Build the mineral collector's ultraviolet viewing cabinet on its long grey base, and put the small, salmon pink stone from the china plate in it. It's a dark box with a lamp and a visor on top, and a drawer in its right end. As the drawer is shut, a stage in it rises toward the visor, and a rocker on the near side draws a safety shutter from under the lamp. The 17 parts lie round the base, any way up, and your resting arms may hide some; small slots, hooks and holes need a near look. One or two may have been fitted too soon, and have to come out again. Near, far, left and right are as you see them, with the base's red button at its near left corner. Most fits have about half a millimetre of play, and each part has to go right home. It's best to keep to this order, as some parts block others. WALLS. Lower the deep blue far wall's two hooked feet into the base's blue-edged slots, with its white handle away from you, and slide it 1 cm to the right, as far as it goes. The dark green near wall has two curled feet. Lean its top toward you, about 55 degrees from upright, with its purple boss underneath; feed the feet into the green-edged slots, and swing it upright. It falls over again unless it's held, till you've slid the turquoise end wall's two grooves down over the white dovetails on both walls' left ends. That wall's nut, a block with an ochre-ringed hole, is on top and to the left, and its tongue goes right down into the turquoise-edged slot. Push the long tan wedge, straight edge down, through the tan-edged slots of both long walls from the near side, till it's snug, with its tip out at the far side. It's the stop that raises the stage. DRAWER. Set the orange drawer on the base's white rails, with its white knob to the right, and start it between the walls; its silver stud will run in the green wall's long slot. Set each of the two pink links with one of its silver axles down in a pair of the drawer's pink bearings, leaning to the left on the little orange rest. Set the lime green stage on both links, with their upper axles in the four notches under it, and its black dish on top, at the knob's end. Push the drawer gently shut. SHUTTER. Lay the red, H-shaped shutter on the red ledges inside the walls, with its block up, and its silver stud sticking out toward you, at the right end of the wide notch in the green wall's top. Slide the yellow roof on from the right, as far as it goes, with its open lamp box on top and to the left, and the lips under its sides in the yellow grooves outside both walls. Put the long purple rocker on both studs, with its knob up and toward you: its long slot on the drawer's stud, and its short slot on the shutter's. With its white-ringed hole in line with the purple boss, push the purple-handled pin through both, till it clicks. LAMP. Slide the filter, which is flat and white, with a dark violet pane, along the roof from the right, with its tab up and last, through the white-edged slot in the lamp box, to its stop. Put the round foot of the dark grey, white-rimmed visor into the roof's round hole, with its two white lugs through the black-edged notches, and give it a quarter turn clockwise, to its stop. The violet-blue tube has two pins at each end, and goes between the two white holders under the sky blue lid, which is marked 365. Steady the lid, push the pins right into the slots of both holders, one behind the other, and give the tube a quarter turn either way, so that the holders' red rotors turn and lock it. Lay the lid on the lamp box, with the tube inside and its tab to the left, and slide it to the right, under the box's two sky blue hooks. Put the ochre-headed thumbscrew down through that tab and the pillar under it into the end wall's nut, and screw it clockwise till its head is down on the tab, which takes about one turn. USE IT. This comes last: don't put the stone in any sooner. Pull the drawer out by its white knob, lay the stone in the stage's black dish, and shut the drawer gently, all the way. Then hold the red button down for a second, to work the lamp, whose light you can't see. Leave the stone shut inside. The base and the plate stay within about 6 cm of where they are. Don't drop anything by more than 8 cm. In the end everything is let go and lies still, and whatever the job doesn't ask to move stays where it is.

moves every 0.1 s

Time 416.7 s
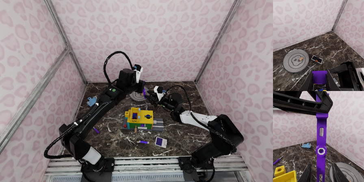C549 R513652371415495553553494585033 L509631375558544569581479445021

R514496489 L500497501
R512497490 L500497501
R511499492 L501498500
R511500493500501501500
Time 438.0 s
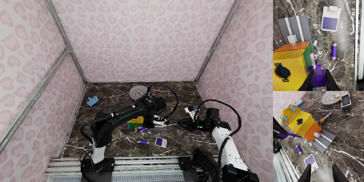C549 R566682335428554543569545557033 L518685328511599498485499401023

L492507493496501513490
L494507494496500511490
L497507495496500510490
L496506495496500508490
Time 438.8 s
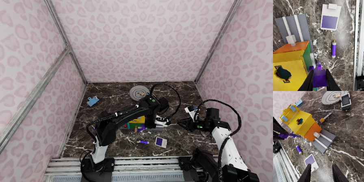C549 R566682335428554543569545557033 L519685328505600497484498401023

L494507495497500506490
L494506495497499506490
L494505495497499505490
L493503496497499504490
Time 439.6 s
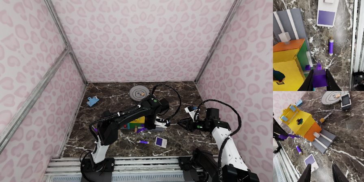C549 R566682335428554543569545557033 L517687326499600494484494401023

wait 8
L500501503
L499502506500500500490
L499502506
L500501504
L500500504
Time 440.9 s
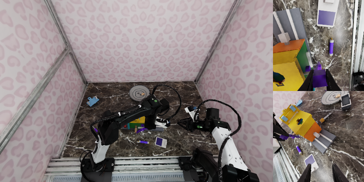C549 R566682335428554543569545557033 L518687326498600494484493402023

L499499505
L498500506
L498500508
L498500509
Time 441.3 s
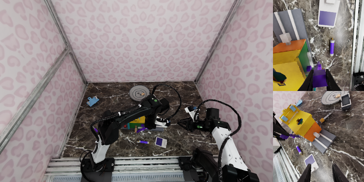C549 R566682335428554543569545557033 L518687327499600494484494401023

L498500510499501501490
L497500510
L497500511
L497499512501501500490
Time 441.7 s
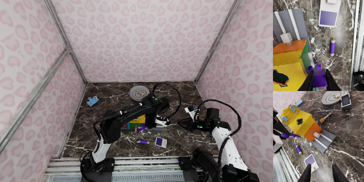C549 R566682335428554543569545557033 L518687328498600491485491402023

L499499513503501499490
L499499511503501499490
L499499511503501499490
L499499511503501499490
L499499511503501499490
L499499511503502499490
L499499511503502499490
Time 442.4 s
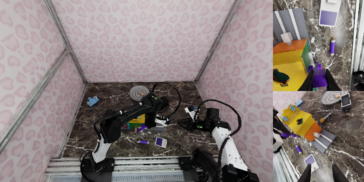C549 R566682335428554543569545557033 L518687330498600491485491402023

L500499510503501499490
L501500505
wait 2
L500501499
L499502499
L499502499
L499502499
L499502499
L499502499
L499502499
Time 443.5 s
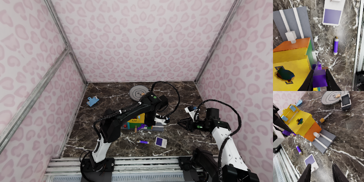C549 R566682335428554543569545557034 L518687331498600493484493402023

hold
hold
hold
hold
L500499499500499499508
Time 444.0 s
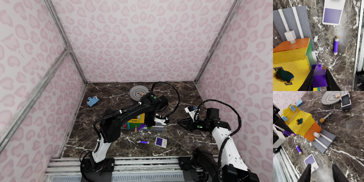C549 R566682335428554543569545557034 L517688331498600493484493402023

hold
hold
hold
hold
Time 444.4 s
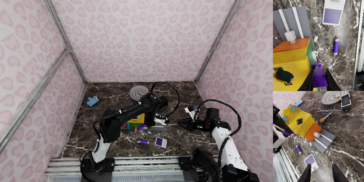C549 R566682335428554543569545557034 L517688331498600493484493402023

L500499500500499500514
hold
L499499499500500500496
L499499502500500500488
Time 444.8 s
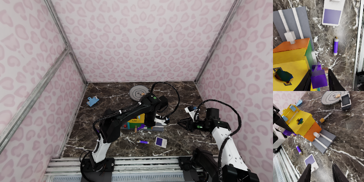C549 R566682335428554543569545557034 L518688331499600494484494402028

L499499501500499500493
L498498499
L498498499
L498498499
L498499499499500500504
L498499499
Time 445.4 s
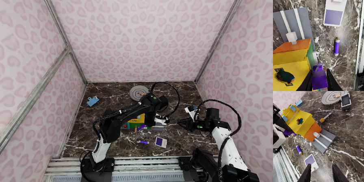C549 R566682335428554543569545557034 L518688332499600494484494402027

L498499499
L499499501
L499499501
hold
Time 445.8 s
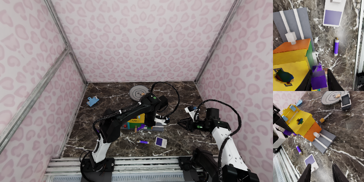C549 R566682335428554543569545557034 L518688331500600493484493402028

L499499501
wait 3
L501498500
L503497500500501498500
L506495499499501495508
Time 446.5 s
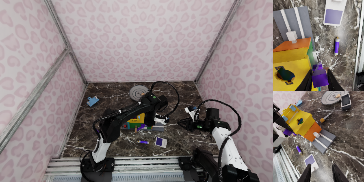C549 R566682335428554543569545557034 L517688332499600493485493401030

L508495497498501493508
L515487495496502485505
L520480492494504477500
L514472493494502473500
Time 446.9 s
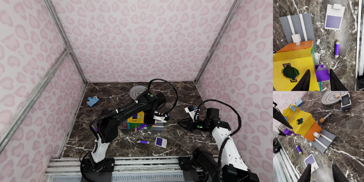C549 R566682335428554543569545557034 L519684333510599492485494401036

L508467494494501473500
L503472495496500478500
L502480496497500484500
L505492494497502490500
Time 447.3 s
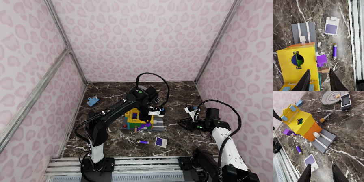C549 R566682335428554543569545557034 L516675334528596492487495401036

L508500493497503494500
L509503493497503495500
L509503493497503496500
L509502494497503496500
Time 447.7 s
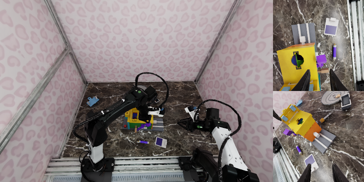C549 R566682335428554543569545557034 L516675334530595491487494401036

L509501494497503496500
L508502495498502497500
L506503496498502498500
L503503497
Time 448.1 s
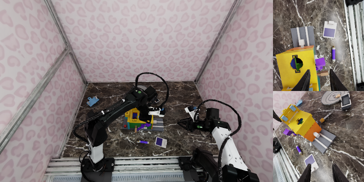C549 R566682335428554543569545557034 L518675333532594489485493401036

L502501499
hold
hold
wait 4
L489501504500489505500
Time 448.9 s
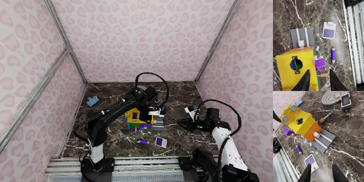C549 R566682335428554543569545557034 L518675333533594488485493401036

L479500507500478510500
L470497510501471512500
L464493509502468513500
L460487510503467511500
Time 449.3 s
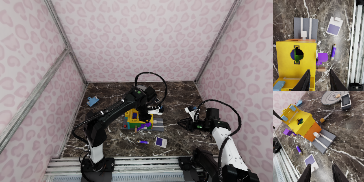C549 R566682335428554543569545557034 L513675335526596494507492401036

L458483510504466510500
L457484510505466510485
L457485508505466510485
L457487507505466510491
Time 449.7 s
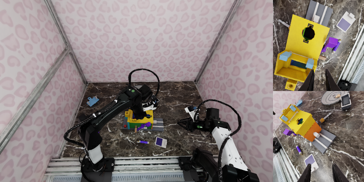C549 R566682335428554543569545557034 L504671337519598504535497407022

L456486507506466509500
L455486507506466508500
L455485506507466508500
L455484506508466507500
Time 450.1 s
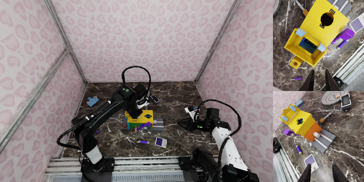C549 R566682335428554543569545557034 L494667339511599512561503421022

L455485505509466507500
L456485506510466505500
L458485507511465504500
L460487510513465503500
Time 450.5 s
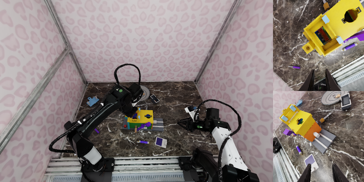C549 R566682335428554543569545557034 L484663340504598522581510442022

L462491512514465502500
L464498514515466501500
L467502517516466500500
L469508517517467499500
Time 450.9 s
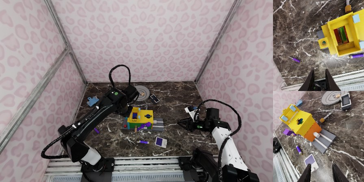C549 R566682335428554543569545557034 L476665341494595530594515468022

L469513516517468499500
L469518514517469499500
L469519513517470499500
L470519512518471499500
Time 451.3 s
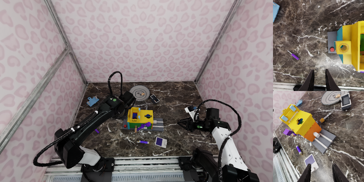C549 R566682335428554543569545557034 L468674342485593535598518494022

L469518511519472499500
L469518509519473499500
L469517508519473499500
L469517507519474499500
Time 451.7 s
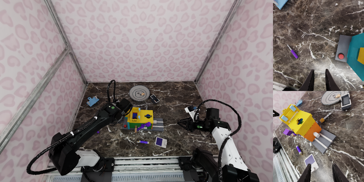C549 R566682335428554543569545557034 L460684341477589539597517518022

L468517506520474499500
L467517504520474499500
L467516503520475499500
L468516502520475499500
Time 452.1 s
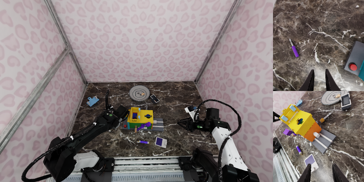C549 R566682335428554543569545557034 L452693338470585543591513539022

L468516500520476500500
L468515499520477500500
L467515497521477500500
L467514496521477500500
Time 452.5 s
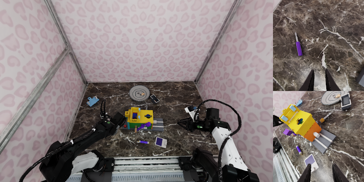C549 R566682335428554543569545557034 L445701335463581546584507554022

L467514495521477500500
L467515492518480502500
L466516488515482503500
L471512489511487504500
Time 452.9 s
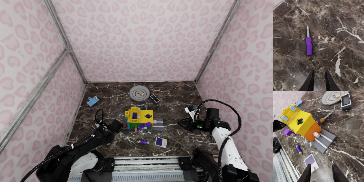C549 R566682335428554543569545557034 L436711329456576547573501568022

L476507491509490504500
L484499498508493504500
L487495501507494504500
L489493502506495505500
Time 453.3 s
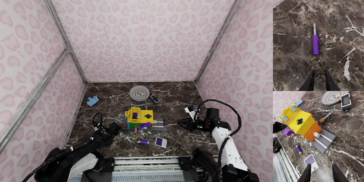C549 R566682335428554543569545557034 L433713327454575547570498571022

L489493502506496505500
L489493502505496505500
L489493501505496505500
L490494501504497505500
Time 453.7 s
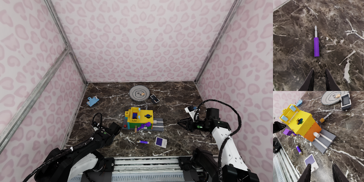C549 R566682335428554543569545557034 L432712328452573548569498572022

L493496500503498504500
L495498500502498503500
L498499500
hold
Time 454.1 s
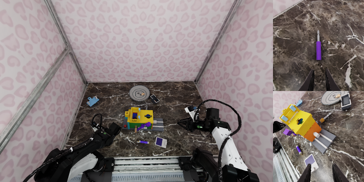C549 R566682335428554543569545557034 L431711328449571549568497574022

hold
hold
hold
hold
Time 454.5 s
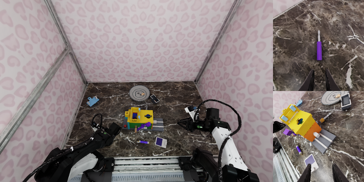C549 R566682335428554543569545557034 L430711328448570549567498574022

hold
L505501515503505498500
L508501528507509497500
L509502530507510496500
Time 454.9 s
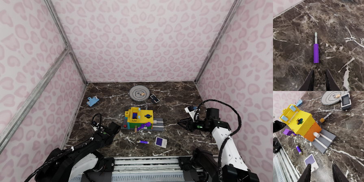C549 R566682335428554543569545557034 L430712331450569552569495573022

L502508521503507498500
L497511513500503499500
L492515506497501500500
L494512504
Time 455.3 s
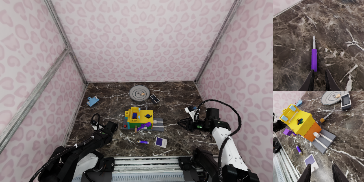C549 R566682335428554543569545557034 L427715334449568552568496573022

L496510505499502498500
L498509506499502498500
L499509506
L500508503499502498500
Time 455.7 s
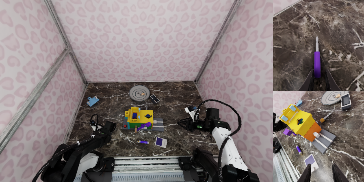C549 R566682335428554543569545557034 L425718334447569550567498574022

L500507501499502498500
L499507499498501499500
L498508498497501499500
L499508498497501499500
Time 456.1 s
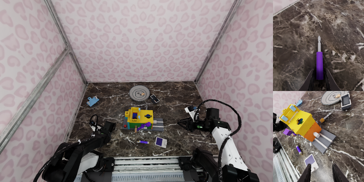C549 R566682335428554543569545557034 L424719334446569548567499575022

L500506499
L502504501
L503503501
L503503501499502498500
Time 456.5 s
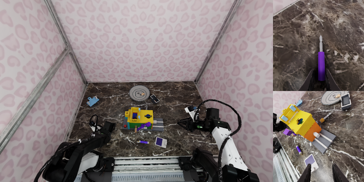C549 R566682335428554543569545557034 L423719333446569548566500575022

L503503501499502498500
L502503501
L502502500
hold
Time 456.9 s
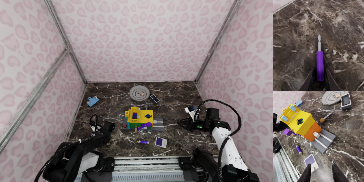C549 R566682335428554543569545557034 L424720334448570548567500574022

hold
hold
hold
L501501500500500499478
L501501500500500499478
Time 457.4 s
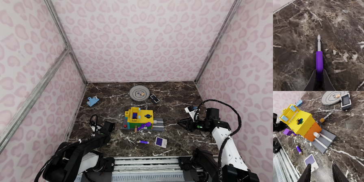C549 R566682335428554543569545557034 L424720334448570548567500574011

L501501500500500499489
L501501500500500499489
L501501500500500499489
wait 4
L496497486492500502490
L492493472484500505490
L492477472484500505490
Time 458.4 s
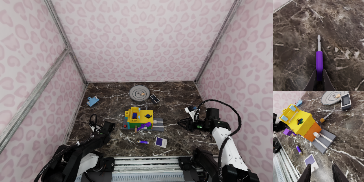C549 R566682335428554543569545557034 L424719331448573544568504573011

L491462477487499506490
L507438507506499499490
L522421531522500493490
L545429534525507490490
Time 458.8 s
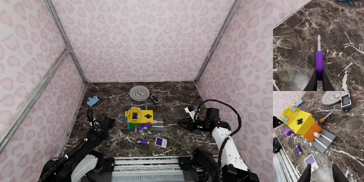C549 R566682335428554543569545557034 L429703335454573551571494571011

L559443528522513489490
L568456514518516489490
L569458508517516488490
L570454501517515485490
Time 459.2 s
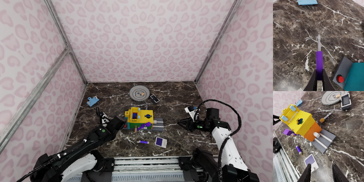C549 R566682335428554543569545557034 L454692338481569570584474548011

L569451496517514483490
L568449488515514481490
L567449482514514479490
L565448473511514477490
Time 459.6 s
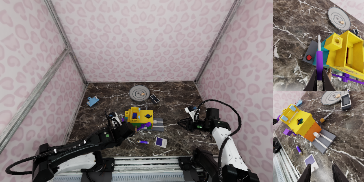C549 R566682335428554543569545557034 L479682331512564576586455524011

L563448467509514476490
L568441459507514468490
L573434454506514461490
L567459455504513464490
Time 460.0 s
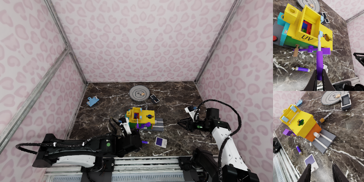C549 R566682335428554543569545557034 L502671315547555570575433502011

L560484458502511468490
L534524477502504481490
L513552492503499492490
L495553504503495497490
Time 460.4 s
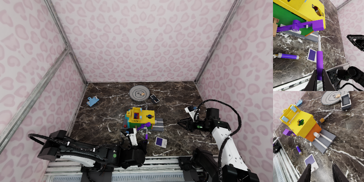C549 R566682335428554543569545557034 L510686305559551563569428494011

L489543507504495498490
L491521508504495497490
L494510508504495497490
L499496507504495495490
